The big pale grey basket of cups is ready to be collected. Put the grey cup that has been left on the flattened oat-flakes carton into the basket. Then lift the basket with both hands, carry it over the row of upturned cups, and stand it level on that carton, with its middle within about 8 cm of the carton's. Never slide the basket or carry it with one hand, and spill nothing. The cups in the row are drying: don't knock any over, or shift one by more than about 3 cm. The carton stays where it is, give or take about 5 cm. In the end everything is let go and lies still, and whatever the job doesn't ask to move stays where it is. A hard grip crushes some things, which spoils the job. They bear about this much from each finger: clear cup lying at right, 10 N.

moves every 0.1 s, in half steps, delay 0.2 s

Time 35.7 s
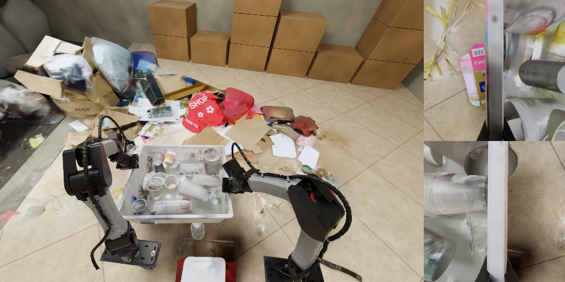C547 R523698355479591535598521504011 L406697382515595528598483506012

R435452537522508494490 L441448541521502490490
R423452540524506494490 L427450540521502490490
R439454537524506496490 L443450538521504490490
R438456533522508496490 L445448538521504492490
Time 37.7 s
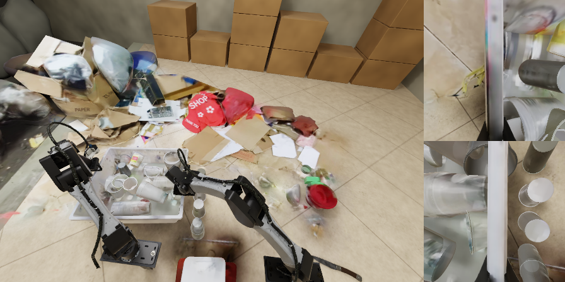C547 R469712358479591536598521504011 L352712385516594529598482505012

R492520533522506496490 L497506536524502494490
R495530535524506498490 L499516540524502494490
R497520534524506496490 L503508538521502492490
R500526532522506496490 L507520536521502492490
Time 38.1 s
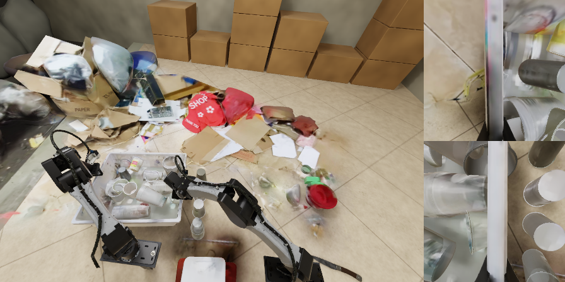C547 R467723357479591536598521504011 L349722384516594529598482505012

R502532532522506494490 L509528533521502490490
R502542532522506496490 L507534534521502492490
R502526532522506496490 L507520536521502492490
R500524532522506496490 L507520534521502492490
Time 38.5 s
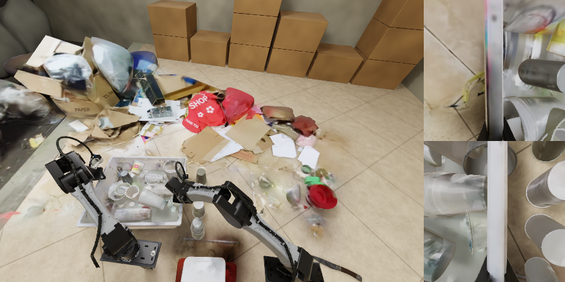C547 R466735357479591536598521504011 L349733384516594529598482505012

R498516532522506496490 L505512534519502492490
R498516532520506496490 L503508536519502492490
R496502532520506496490 L503494536519502492490
R494492533520506496490 L499486536520502494490
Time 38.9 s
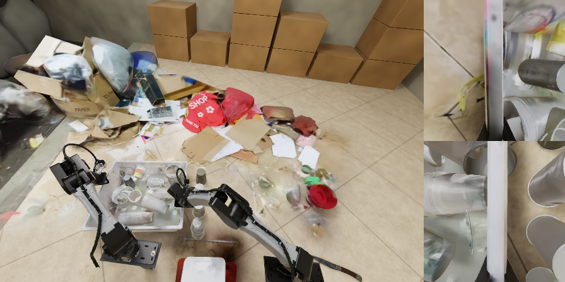C547 R467746357479591536598521504011 L350745384516594529598482505012

R492484531518506499490 L497478536520500494490
R492488529516504499490 L497480536518500495490
R492488525516504499490 L498484532516500495490
R494488523514504499490 L498484530514500495490
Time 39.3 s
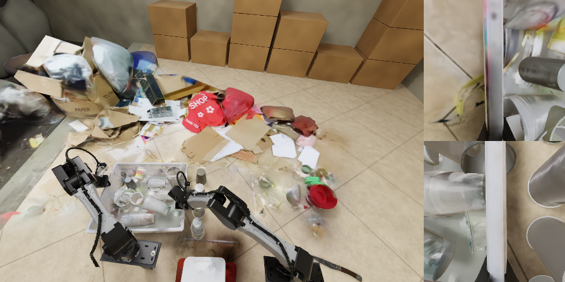C547 R467751357480591537598520504011 L350749383517594529598481504012

R494494521514504499490 L498486528514500495490
R494500521512504499490 L498492528512500495490
R493506519512504501490 L498496526512500495490
R493510519512504501490 L500500524512500497490
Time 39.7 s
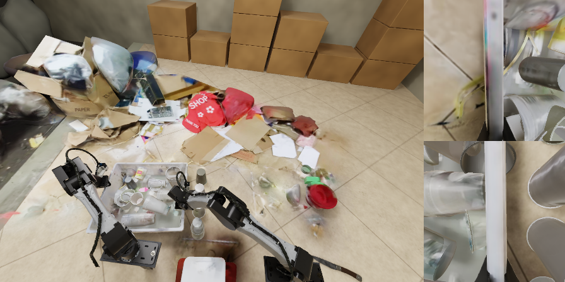C547 R467751357481591537598519504011 L350750384517594530598481504012

R495510516512504501490 L502498524510500497490
R495510516512504501490 L502498524510500497490
R497510516512504501490 L502498522510500497490
R497510516512504501490 L502498522510500497490
